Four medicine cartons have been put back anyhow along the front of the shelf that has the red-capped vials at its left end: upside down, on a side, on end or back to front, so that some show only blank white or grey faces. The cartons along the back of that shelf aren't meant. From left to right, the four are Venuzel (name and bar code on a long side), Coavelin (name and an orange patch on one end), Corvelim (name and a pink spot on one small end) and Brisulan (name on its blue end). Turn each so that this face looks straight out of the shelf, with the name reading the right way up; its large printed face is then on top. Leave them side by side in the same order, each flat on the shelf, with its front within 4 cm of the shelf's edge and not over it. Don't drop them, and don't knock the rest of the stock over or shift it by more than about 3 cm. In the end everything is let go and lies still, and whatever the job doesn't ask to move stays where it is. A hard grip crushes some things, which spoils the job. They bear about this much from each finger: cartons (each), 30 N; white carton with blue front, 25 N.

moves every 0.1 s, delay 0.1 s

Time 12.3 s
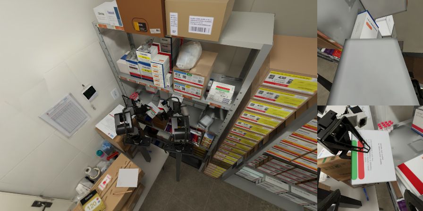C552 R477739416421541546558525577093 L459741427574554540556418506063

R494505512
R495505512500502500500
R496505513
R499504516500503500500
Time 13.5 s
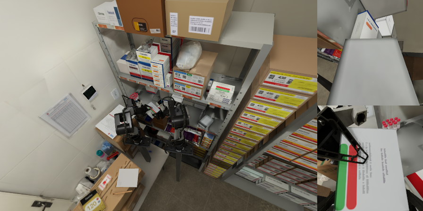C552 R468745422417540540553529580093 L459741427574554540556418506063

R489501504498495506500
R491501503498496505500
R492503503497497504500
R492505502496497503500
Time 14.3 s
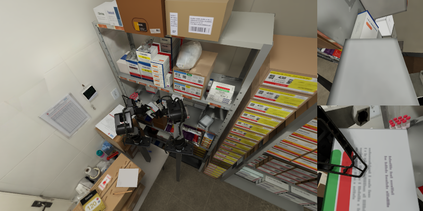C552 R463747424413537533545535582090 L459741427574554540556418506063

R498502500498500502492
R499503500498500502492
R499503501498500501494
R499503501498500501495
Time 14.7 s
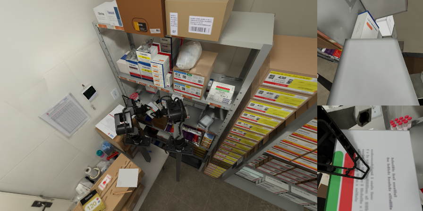C552 R463746424412536532545535582082 L458741427574554541557418506063

R500502500498500501495
R500502500499501501506
L501499499
L502499499
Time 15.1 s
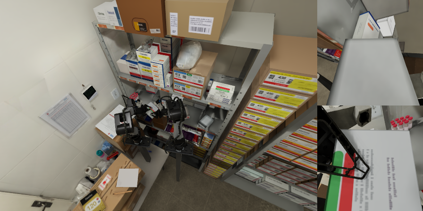C552 R462747424412536531544536583081 L458742427573555541557418507063

L502499499
L502499498
L501499499
L502499498
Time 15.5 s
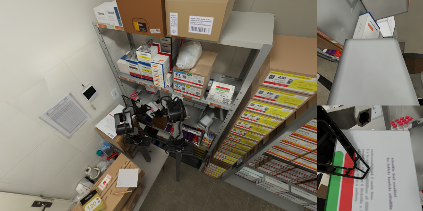C552 R462747424412535532544536583081 L458742427573555541557418506063

R501502499 L502499498
R501502499 L502499498
R501502499
R501502499
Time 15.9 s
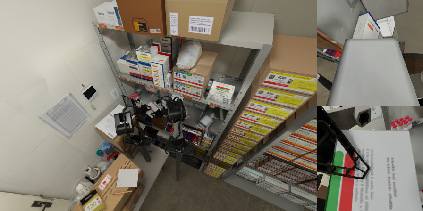C552 R462747424412535532544536582081 L458742427573555541557418507063

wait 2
L501499499500500499530
L500498499500500499530
L499500500499499500519
L496504501498498502500
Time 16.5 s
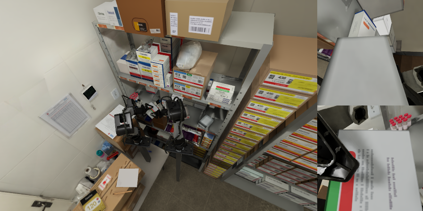C552 R463747424412536532545539580081 L459740426576552540555416504092

R500498501503498499500 L488500497498498503500
R500498501502498499500 L481494493498498503500
R500498501503499499500 L471485488499498503500
R499496502503499500500 L467477485
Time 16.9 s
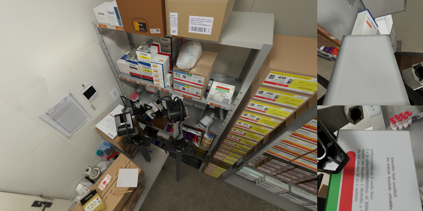C552 R463748423413537531545539580081 L456740425575552541554416508092

R499495503503499500500 L478482486500502502500
R499495503 L481487482500505503500
R499495503 L481490479499506504500
R491495507502499498500 L474496486504505510495
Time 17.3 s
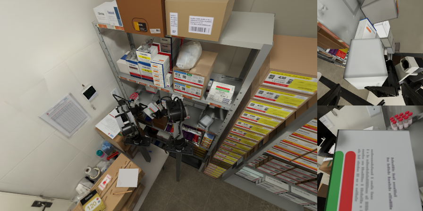C552 R463748423413537531545538581081 L447733422573552544556417506092

R482495511501499495500 L475502492509506515495
R472496518500500490500 L480511496511507519492
R467500522498500487500 L478516502511506521492
R475506519497502487500 L480516503508505519493
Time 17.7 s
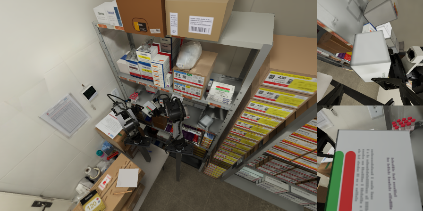C552 R456744428413539530544532584081 L440732421569555548564423496084

R483518523496504485500 L477520506508504519492
R488529526495506482500 L475523508509503520492
R491529525495505483500 L476523507507502518494
R493528528498505482500 L476523509508502520492
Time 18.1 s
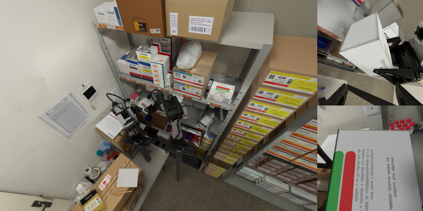C552 R448745436419550532549526583081 L435735423562558552574434485073

R496529530499505480500 L476523512510502521492
R498527524499505483500 L479520510508501518494
R498527525499505482500 L478521514509501520500
R499527526499506480500 L476522518510501522500
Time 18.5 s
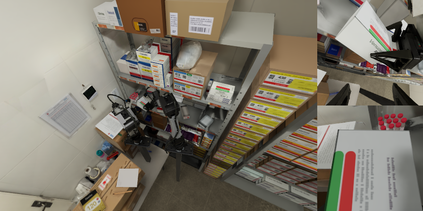C552 R446750446429561535555517582081 L432740426556561557582447476065

R498527529499506480500 L473528522511501524500
R499527524499505482500 L472530524510501524500
R502527515498505484500 L473528524509501522500
R504523506497504488500 L477518519507500518500
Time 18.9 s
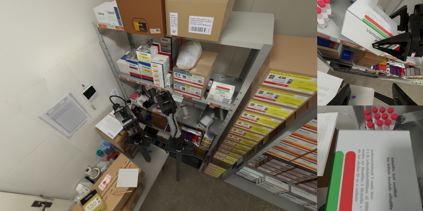C552 R444755456441570540560506580081 L427747430547563562588463470064

R503521502498503491500 L478515516506500516500
R502519500498502494500 L481514513504500514500
R500518501499501496500 L483518511502500513500
R499517501499501496500 L485517508501500511500
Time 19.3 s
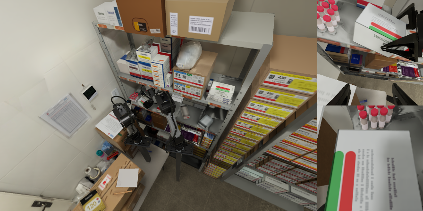C552 R445759458447575540562502578081 L423751434542563565591474467064

R498514501499501497500 L486515507501499511500
R497512502 L486513507501499510500
R497511502 L487514506500499509500
R497512502 L487514506500499509500
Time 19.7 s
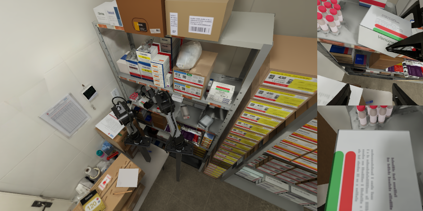C552 R446762458449576540563502578081 L421754436539564566592480465064

R497511502 L488513505500499508500
R497509502 L490510504499499508500
R496506503 L491508502499499506500
R496505503 L492507501498498506500
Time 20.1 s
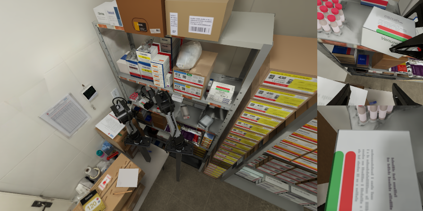C552 R446763457449577539563502578081 L420756437538564567592483464064

R496505503 L492507501498498505500
R496505503 L492507501498498505500
R497505502 L494507500498498504500
R498503501 L496504500499499502500
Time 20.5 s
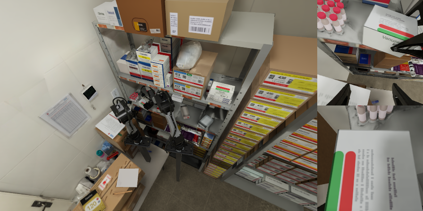C552 R445764458450577539563501578081 L419757437535566567593486465064

L498502500
hold
hold
hold
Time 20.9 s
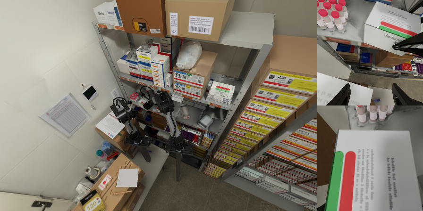C552 R445764458450577540563500578081 L418758437534567566593487465064

hold
R499503499500499500500
R498504499
R498504499500498500514
R499503498499498500512
R500502498499499500508
R500501497
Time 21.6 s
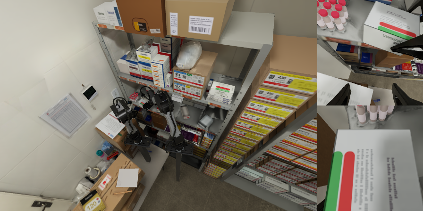C552 R444765459450576540563500578092 L418758437534567566593487465064

R503497495
R505493493
R509488490
R512482487
R516476485
R517470485
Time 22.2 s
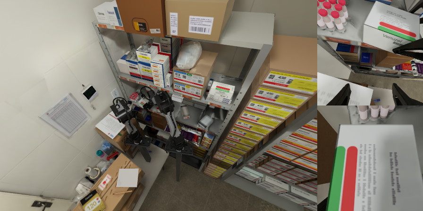C552 R445765457450577539562500578092 L418758437534567566593487465064

R519468485
R521471483
R523475481 L508498507501503503500
R524477480 L516496514503505505500
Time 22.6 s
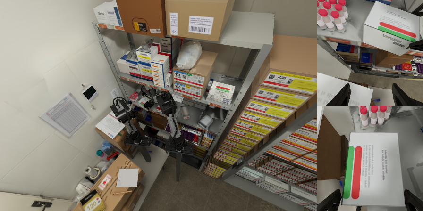C552 R449756455449576541562499578092 L418758438534567566593487465064

R529486481497500502500 L521499518503507507500
R532493483497501503500 L517503518502504508500
R532499484496501503500 L511505517502501508500
R524499487497500503500 L505505513501499507500
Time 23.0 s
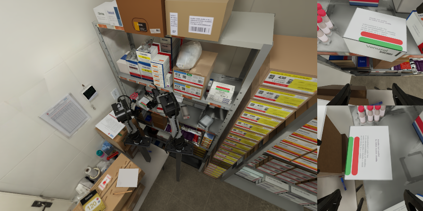C552 R457753451449576541564501577092 L427758441539567564589492454064

R517495488499499503500 L500507512500498507500
R513493488500499504500 L497508511499497506500
R513492489500499504500 L496509510499497505500
R512492492501500504500 L496506510499497505500
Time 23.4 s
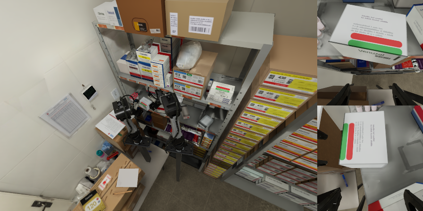C552 R462754449449576539564504577092 L430761443538569562588495452064

R512492493501500504500 L495504511500497505500
R511492493501500503500 L496504511500497505500
R511491493501500503500 L496504512501497505500
R509491493502499503500 L495502512501497505500
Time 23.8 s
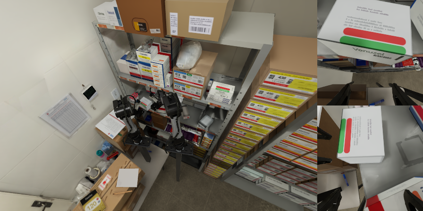C552 R465755448448576539565506576092 L432764443537572560587495452064

R507491494502499503500 L493499512502497504500
R504492495501499503500 L492497511502497504500
R503491495 L492495510502497503500
R503492495 L492495510502497503500
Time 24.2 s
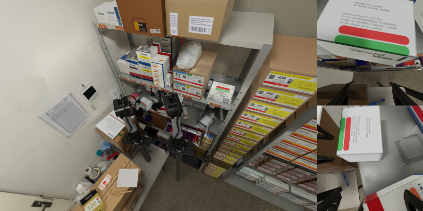C552 R466755448447575539565506576092 L432766444536572559587496452064

R503492495 L493495510502497503500
R503493496 L494495509502497503500
R502496498 L496497506
R501499498 L498498503
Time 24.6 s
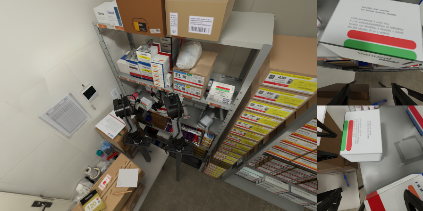C552 R467752447445574540565506576092 L431765446533572561589499453064

R500502498 L499498502
R500502498
L500498501
hold
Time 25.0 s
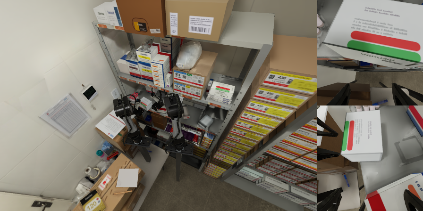C552 R467752447445573540564507576092 L430765446532573561589499454064

hold
L503498505
L506497511
L507496514501501500500
L506498514
L506503511
L508505510
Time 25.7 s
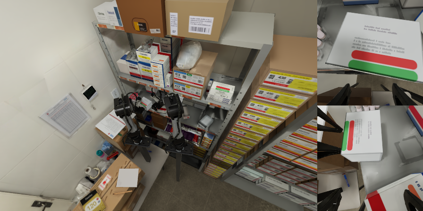C552 R467752447445573540564507576092 L432762451532571562588501453064

L510506510
L511505511
L506504508
L505504507
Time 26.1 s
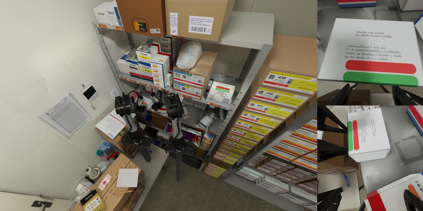C552 R467752447445574540564507576092 L436763454533572561588501452064

L504504507
L506504507
L505504506
L504503506
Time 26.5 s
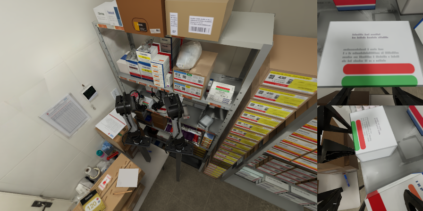C552 R467752446445574539564507576092 L438763457533572561588500453064

L504504507
L504504508
L503504507
L501504504
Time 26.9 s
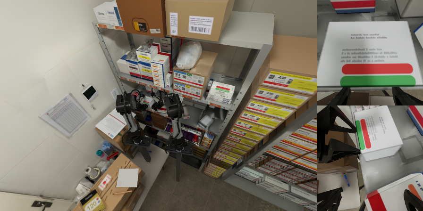C552 R467752446445574539564507576092 L440763459533572562588500453064

L500504502
L499505500
L499504500
L499505500
L499505500
L499504500
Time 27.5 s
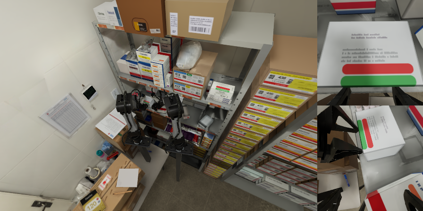C552 R467752446445574539564507576092 L440763459532572562588500453064

L500502500
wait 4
L498496496
L496492492
R505495493506497501500 L494486487
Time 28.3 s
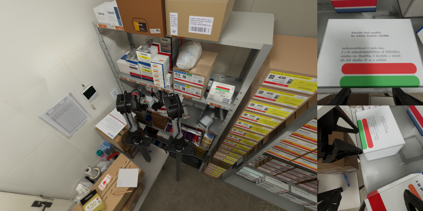C552 R467752446445574539564507576092 L440763459532572561589500454064

R509491485511493502500 L493481482
R515485480517490504500 L498480471498499499507
R517477484523487506500 L505483460495499498507
R522474494528487506500 L518490453491499496512
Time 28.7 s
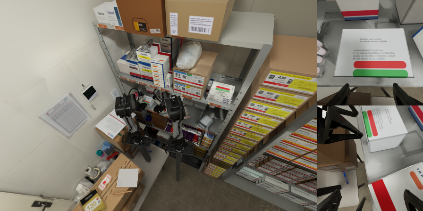C552 R472752440444571542562502579092 L438756457530570564589503455068

R527475500531487506500 L525495453488497496508
R517480505524490505500 L521504464488497497500
R519481506524490503500 L521508468487495497508
R521479507526490502500 L523508471486493498508
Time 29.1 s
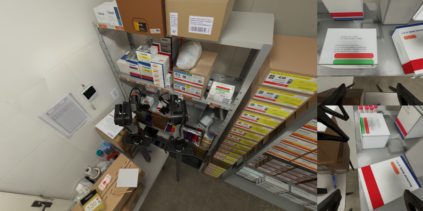C552 R483749439439559553558488581092 L446751448533572561589498454079

R520482504523491502500 L519506474488493498505
R524483501525491501500 L525504477488493498508
R524481498527490500500 L526505481487492499508
R516485497522490500500 L519505485490493500500
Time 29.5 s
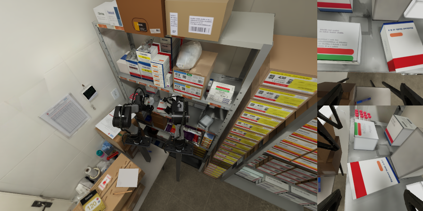C552 R492746440437547561555473579092 L455751442533577555590492457090

R519485495523491498500 L522501489490492499500
R518486493524490497500 L521502491490490499500
R513491492520491498500 L518502492491492500500
R514491492519492497500 L518502491491493500500
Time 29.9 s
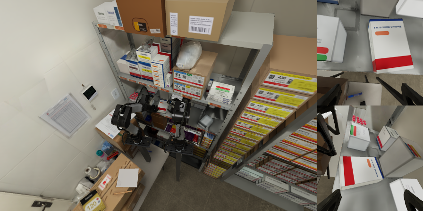C552 R501743439436536568552456573092 L466751439533581549591487461092

R510492492518491497500 L513502491491492500500
R510494490517492497500 L513501492491493500500
R510496491514493498500 L513501492492494500500
R506497491512493498500 L508504494493495501500
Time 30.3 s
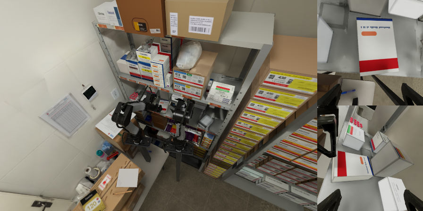C552 R507740438435527571548442566092 L473751438532583545592483465092

R504497492511494498500 L504507496495495502500
R504499492509495498500 L501509497496496502500
R503501492508495499500 L501508498496497502500
R503500492507495499500 L502506501497498501500
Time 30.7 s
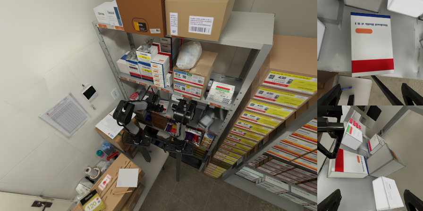C552 R510739436434522572544434561092 L476753437531585542593482469092

R503501492506496499500 L504504502
R502501493505496500500 L503503501
R499502494504496500500 L502501501
R497503495502496501500 L500499502
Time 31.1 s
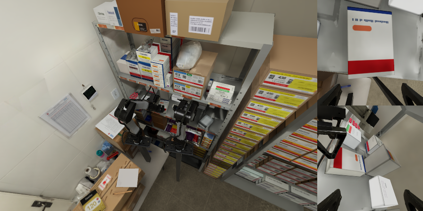C552 R513738435434519572542430557092 L477755437530587540593481470092

R496504496501497501500 L499498502
R497504496500497502500 L499498502
R497504496500497502500 L499498502
R498504497 L499498501
